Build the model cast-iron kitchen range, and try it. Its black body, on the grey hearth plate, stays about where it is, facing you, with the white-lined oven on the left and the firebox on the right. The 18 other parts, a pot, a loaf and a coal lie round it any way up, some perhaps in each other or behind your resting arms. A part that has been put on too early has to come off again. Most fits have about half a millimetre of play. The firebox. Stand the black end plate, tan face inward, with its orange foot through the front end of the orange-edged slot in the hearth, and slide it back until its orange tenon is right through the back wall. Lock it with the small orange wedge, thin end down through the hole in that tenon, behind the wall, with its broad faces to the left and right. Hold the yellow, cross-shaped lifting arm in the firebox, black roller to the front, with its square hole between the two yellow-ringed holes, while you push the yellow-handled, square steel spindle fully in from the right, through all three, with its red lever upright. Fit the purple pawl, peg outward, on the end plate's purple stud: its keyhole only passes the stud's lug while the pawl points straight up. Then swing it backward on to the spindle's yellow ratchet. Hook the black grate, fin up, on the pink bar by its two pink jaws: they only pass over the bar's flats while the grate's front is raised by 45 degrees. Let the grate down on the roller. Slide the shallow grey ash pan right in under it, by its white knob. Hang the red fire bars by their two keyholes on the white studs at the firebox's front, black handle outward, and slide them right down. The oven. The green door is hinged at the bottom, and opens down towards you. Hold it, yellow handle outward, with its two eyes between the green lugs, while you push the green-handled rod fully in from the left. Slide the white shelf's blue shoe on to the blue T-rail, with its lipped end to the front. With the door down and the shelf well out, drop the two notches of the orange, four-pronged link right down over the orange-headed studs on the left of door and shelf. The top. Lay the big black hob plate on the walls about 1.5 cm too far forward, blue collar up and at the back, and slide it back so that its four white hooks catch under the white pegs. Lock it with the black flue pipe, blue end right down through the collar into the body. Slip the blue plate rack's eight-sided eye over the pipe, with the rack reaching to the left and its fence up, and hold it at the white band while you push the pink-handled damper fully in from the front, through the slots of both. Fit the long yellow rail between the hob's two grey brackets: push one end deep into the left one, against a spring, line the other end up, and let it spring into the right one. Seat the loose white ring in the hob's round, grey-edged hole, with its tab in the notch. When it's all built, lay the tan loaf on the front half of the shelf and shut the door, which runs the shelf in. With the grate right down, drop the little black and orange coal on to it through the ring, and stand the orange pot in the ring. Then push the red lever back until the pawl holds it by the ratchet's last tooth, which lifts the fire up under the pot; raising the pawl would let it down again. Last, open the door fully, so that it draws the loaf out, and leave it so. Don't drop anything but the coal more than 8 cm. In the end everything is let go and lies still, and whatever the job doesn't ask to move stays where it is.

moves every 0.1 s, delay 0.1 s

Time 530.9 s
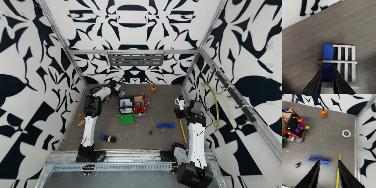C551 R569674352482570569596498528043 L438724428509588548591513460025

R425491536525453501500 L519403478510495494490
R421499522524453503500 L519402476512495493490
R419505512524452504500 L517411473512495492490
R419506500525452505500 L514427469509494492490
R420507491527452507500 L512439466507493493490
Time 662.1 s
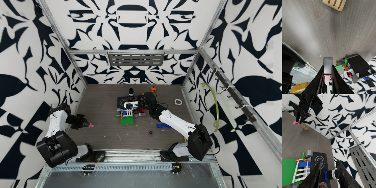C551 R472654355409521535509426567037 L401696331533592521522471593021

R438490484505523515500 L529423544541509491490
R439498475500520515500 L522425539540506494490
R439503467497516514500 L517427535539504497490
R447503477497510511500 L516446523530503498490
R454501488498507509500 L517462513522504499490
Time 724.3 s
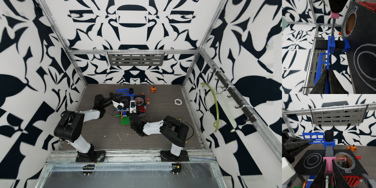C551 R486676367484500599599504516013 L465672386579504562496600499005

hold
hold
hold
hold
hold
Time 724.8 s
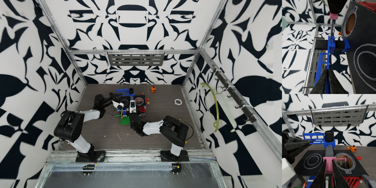C551 R486675367484500599599504516013 L465672386579504562496600499005

hold
R500500503
R499500505
R499500507
R499501507
R499502505
R499502502
R499502501
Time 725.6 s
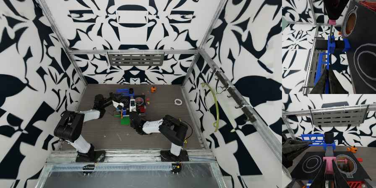C551 R486675370484499599599504516013 L465672386578504562496600499005

R499502501
R499502501
R499502501
R499502501
R499502501
R499502501
hold
R500502501
R500502502
R500502502
R500502502
R500502502
R500502502
R500502502
R500502502
R500502502
R500502502
R499502504
R498503506500499499490
R500500500500500500490
hold
R501500499
hold
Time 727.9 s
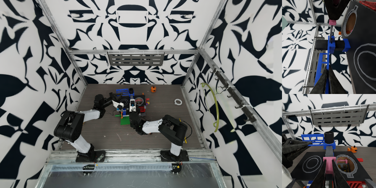C551 R486675370484499599599505516013 L464672386578504562496600499005

R501500498
R501500497
R502500496
R502500495
R503500494
R503500493
R504500493
R505500492
R505500492
R506500491
R507502487
R508503483499501499490
R507501484
R506496483499500501490
R507494484
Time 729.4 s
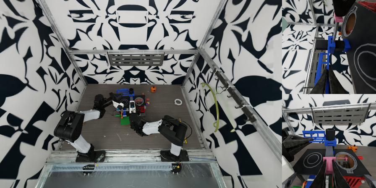C551 R485677367483501598598503517013 L465672386579504561495600500005

R509495484500500501490
R509496490
R509497496
R509495499500502502490
R508495498
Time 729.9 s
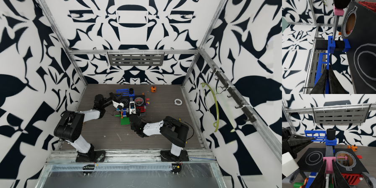C551 R486677365481501598598502519013 L465672386579504561495600500005

R508495497
R507495497
R507495496
R507495496
R507495496
R506495496
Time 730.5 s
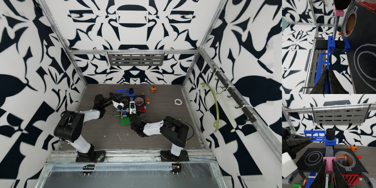C551 R486677366482501598598502518013 L465672386579504561495600500005

R505497497
R504500498
R503503499
R501502500
R501501500
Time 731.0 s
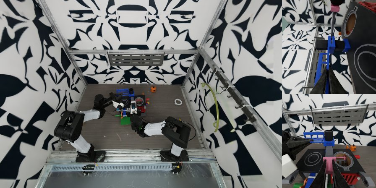C551 R487675365483501598598504517013 L465672386579504561496600499005

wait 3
R498500503
R497500505501501500490
R495499507
R493499509
R493499508
R493499507
R494500505
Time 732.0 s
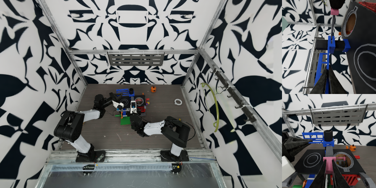C551 R487675366484500599599504516013 L465672386579504561496600499005

R494500504
R494500504
R494500504
R495500503
R497499502
R498498501
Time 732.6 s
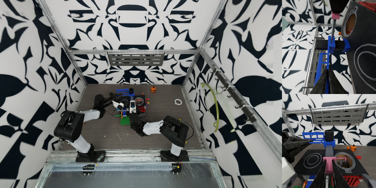C551 R486676367484500599599504516013 L465672386579504561496600499005

R499498501
hold
hold
hold
hold
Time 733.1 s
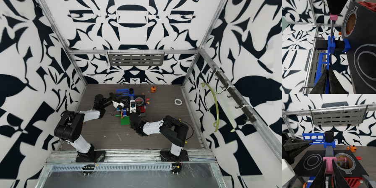C551 R486675367484500599599504516013 L465672386579504562496600499005

R499501502501500500490
R499500505
R499500507
R499499507
R499498505
R498499502
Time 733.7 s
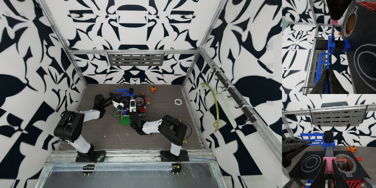C551 R486676370485499599599504515013 L465672386579504562496600499005

R498498501
R499498500
R499498500
R499498500
R499498500
R499498500
R499498500
R499498500
hold
R499498500
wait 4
R499499501
hold
hold
hold
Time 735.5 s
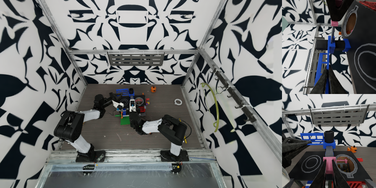C551 R486676370484499599599504516013 L465672386579504562496600500005

hold
R499500504
R498500506500499500490
R499500506
R498499506
R498499508
R500500500500500500490
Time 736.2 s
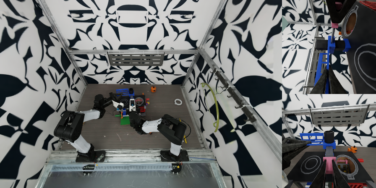C551 R486676371485499599599503515013 L464672386578504562496600499005

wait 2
R501500499
R501500498
R501500498
R502500497
R502500495500501500490
R502500495
R503500496 L500500500
R504500497
R504500497 L500499500
R504500497
R503499497
R503499497
R503499498 L500498500
R503499498
R502498498 L500497500
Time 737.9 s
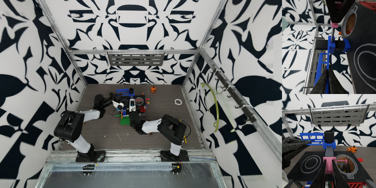C551 R486676370485499599599503515013 L465672386579504562495600500005

R502498499 L500497500
R501498500 L500497500
L500497500
L500497500
L500497500
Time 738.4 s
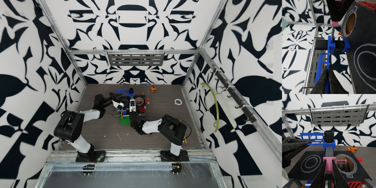C551 R486676370485499599599503515013 L465672386579504562495600499005

L500497500
L499498500
L499498501
L499498501
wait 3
L500499500500500498496
hold
hold
L500499500501500497496
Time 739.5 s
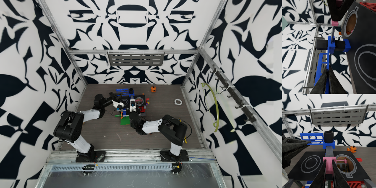C551 R486675370485499599599503515013 L465672386579504561496600498005

L500498500501500497496
L500498500502500497496
R500502501
R500504500 L500503500
R500504500 L500503500
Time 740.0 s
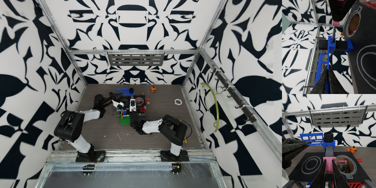C551 R486674370485498599599505515013 L465671386579501562499600500005

R499504500 L500503500
R500504500 L500503500
R500504500 L500503500
R500504500 L500502500
R499504500 L500502500
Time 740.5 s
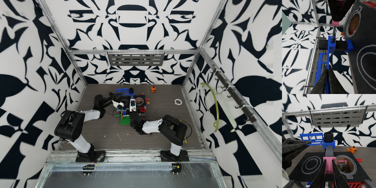C551 R486675370485498599599505515013 L465671386579500562499600501005

R500504500 L500502500
R500503500 L500502500
R500504500 L500502500
R499503500 L500502500
R499503500 L500502500
R500503500 L500502500
R500503500 L500502500
R500503500 L500502500
R500503500 L500502500
R500503500
R500503500
R499503500 L500502500
R499503500 L500502500
R500503500
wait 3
L500498500
